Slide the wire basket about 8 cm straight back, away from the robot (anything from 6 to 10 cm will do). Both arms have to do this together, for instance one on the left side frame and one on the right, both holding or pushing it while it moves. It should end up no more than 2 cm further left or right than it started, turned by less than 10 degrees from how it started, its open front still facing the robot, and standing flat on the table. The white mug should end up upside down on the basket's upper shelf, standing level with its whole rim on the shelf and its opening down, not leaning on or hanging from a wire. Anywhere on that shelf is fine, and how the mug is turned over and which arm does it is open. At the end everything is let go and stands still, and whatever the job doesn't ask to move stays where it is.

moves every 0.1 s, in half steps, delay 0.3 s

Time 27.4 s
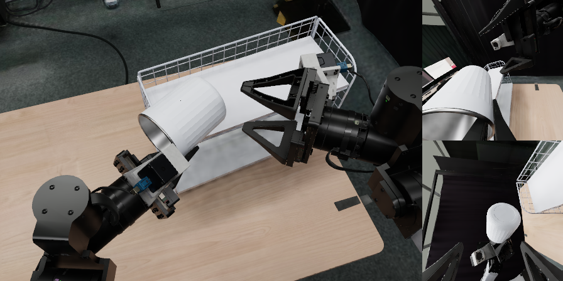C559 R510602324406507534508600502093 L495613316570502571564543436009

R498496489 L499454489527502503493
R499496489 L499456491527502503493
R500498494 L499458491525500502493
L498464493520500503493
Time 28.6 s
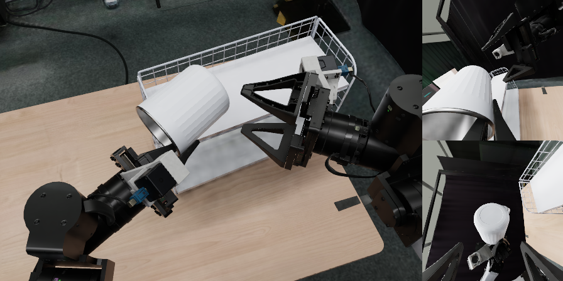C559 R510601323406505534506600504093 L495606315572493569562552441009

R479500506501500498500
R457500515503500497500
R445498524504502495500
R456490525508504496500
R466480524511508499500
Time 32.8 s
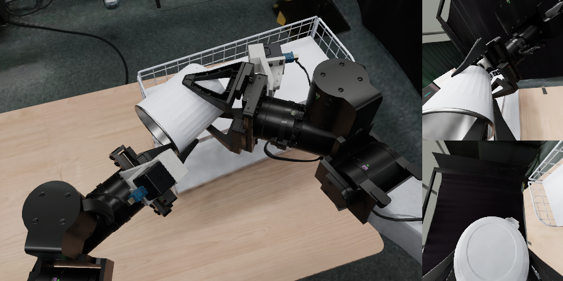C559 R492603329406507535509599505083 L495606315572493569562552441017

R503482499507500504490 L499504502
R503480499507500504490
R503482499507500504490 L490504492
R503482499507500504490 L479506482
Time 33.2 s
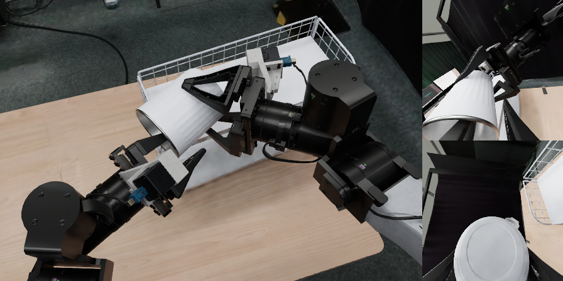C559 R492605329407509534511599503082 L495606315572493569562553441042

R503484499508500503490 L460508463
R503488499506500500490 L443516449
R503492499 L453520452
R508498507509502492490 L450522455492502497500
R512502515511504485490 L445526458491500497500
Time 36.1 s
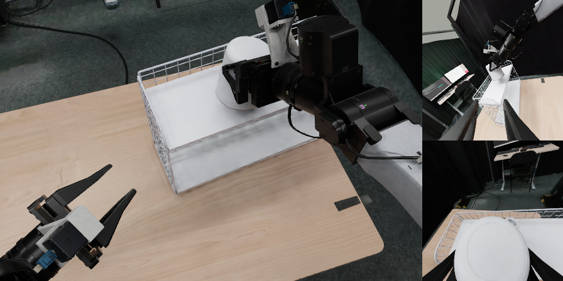C559 R515618362450545574586515548082 L472608300566492575567553447042

R513530523503506484490
R513532523504506482490
R513532523503506484490
R511530518501504490490
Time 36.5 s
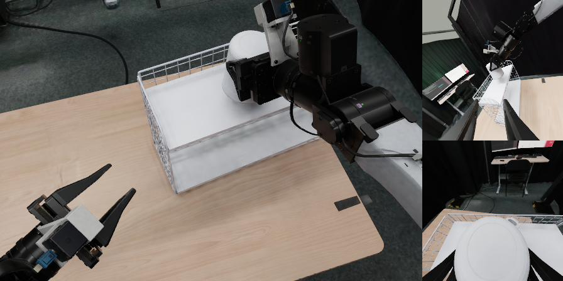C559 R517619364454544577588508548082 L472608301565492575567553447042

R507528515498504493490
R506524513498504495490
R505522510497504497490
R503522510495504496490
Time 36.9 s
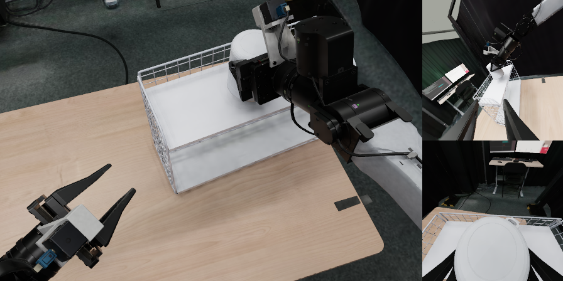C559 R518620365457544579588501547082 L472608301565492575567553447042

R504524508494502498490
R502522507494502498490
R503516503
R502508501
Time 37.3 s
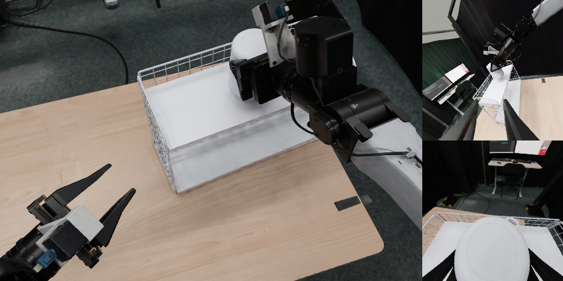C559 R518621366458544580589500546082 L472608301565492575567553447042

hold
hold
hold
hold
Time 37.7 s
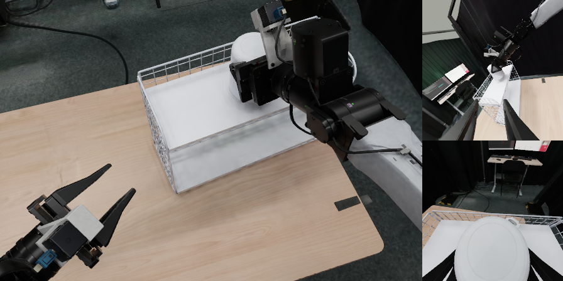C559 R518623367459546579589500546082 L472608301565492575567553447042

R500506500
R498514499
R498518499
R497518501
R497512503
R497508503
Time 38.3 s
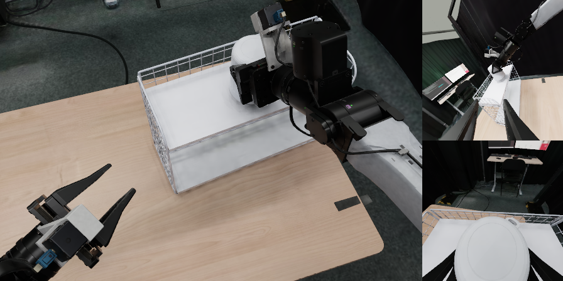C559 R519626367459547578589500546082 L472608301565492575567553447042

R497500503
R497506501
R498512499
R500512500
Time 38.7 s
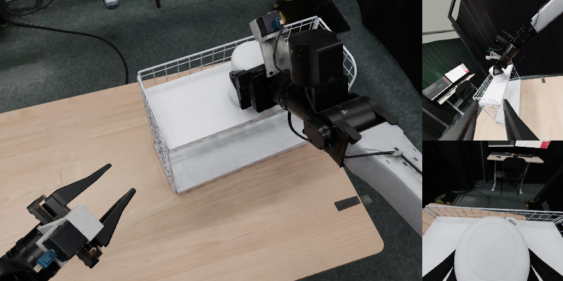C559 R518628367459546579589500546082 L472608301565492575567553447042

R501512498
R501512496
R501512496
R502512494
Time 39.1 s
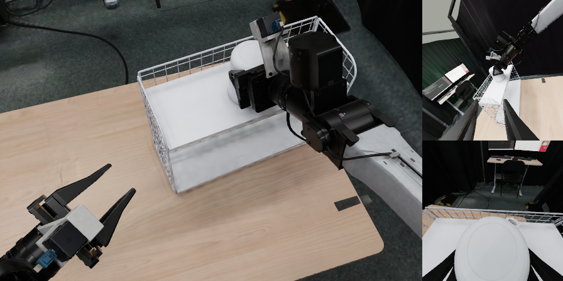C559 R518628368459544580589500546082 L472608301565492575567553447042

R502512494
R502512494
R502510494
R502510494
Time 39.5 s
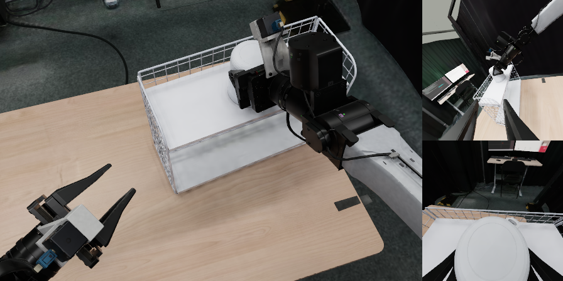C559 R518628368459544580589500546082 L472608301565492575567553447042

R502510494
R502510494
R501510496
R501510496
R501510496
R499510496
R501510496496500499514
R501510496496500499513
R501510496496500499512
R497492501
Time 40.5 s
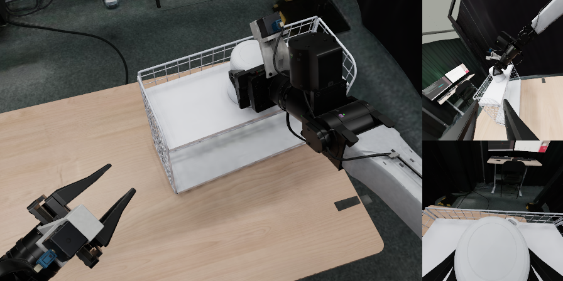C559 R518628368459544580589500546083 L472608301565492575567553447042

R496478507508500503500
R496476507509500503500
R501470498509500503500
R506466487508500503500
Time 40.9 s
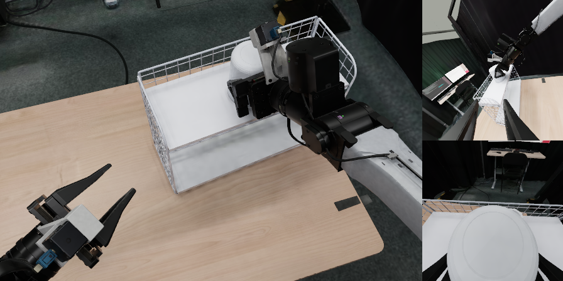C559 R519633366460549577589501546094 L472608301565492575567553447042

R519454464508500503500
R528448442506500502500
R526464448
R531466439
R538472431
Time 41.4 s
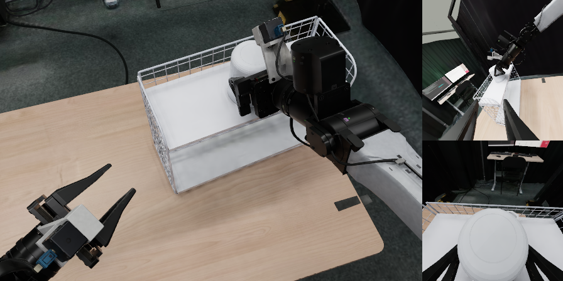C559 R520626362459545579589500546094 L472608301565492575567553447042

R546466416492500497500
R549452407494500498500
R536464426492498497500
R522478448493498496500
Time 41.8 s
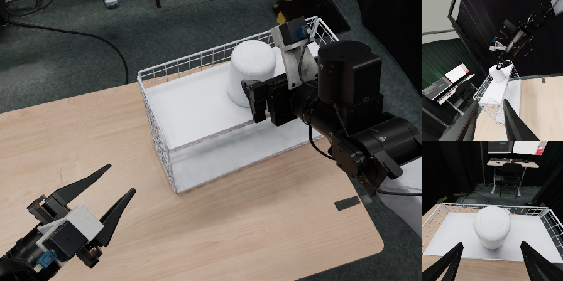C559 R526617352459543581589500545094 L472608301565492575567553447042

R508496475493496496500
R502506488493496496500
R500504494
R497496497
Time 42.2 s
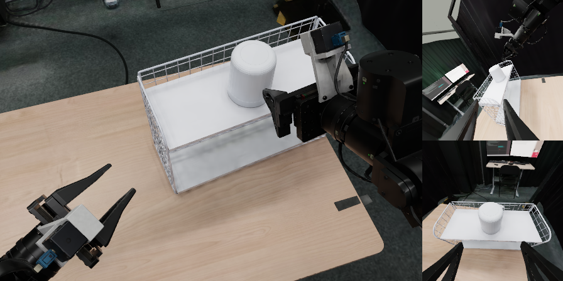C559 R531611343460543581590500544094 L472608301565492575567553447042

R497492497
R496492499
R496492499
R497494501
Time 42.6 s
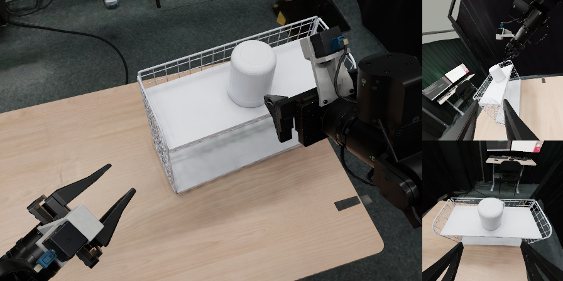C559 R532613342460546580590501544094 L472608301565492575567553447042

hold
hold
hold
R499504502
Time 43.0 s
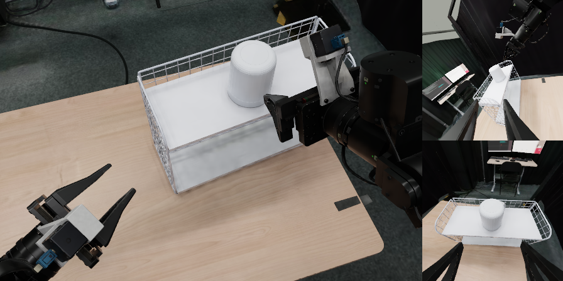C559 R531611342459545579589500546094 L472608301565492575567553447042

hold
hold
hold
hold
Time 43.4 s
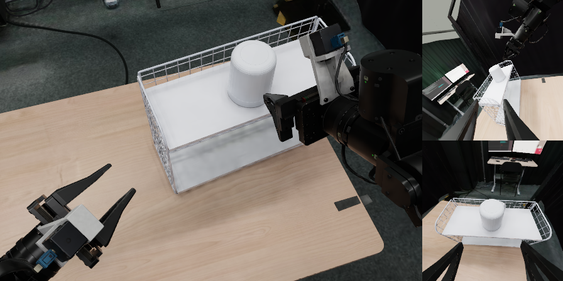C559 R531612342459545579589500546094 L472608301565492575567553447042

hold
hold
hold
hold
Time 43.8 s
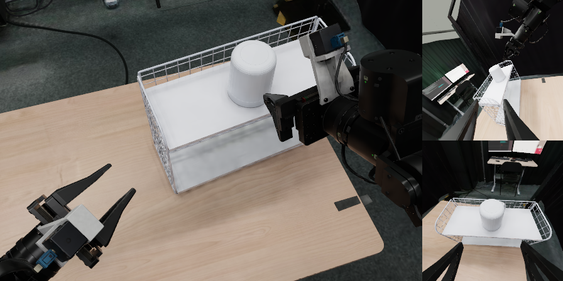C559 R531612342459545579589500546094 L472608301565492575567553447042

hold
hold
hold
hold
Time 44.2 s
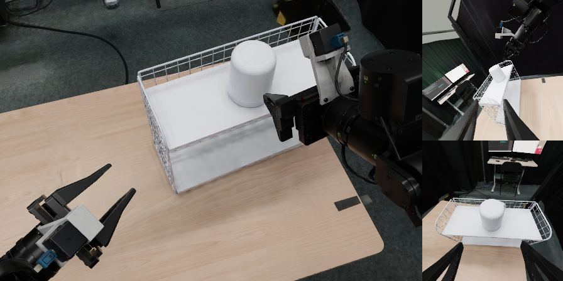C559 R531612342459545579589500546094 L472608301565492575567553447042

hold
hold
hold
hold
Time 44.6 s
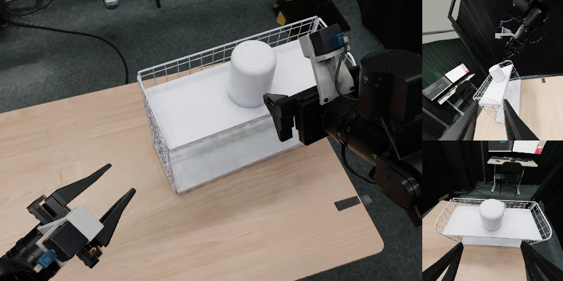C559 R531612342459545579589500546094 L472608301565492575567553447042

done
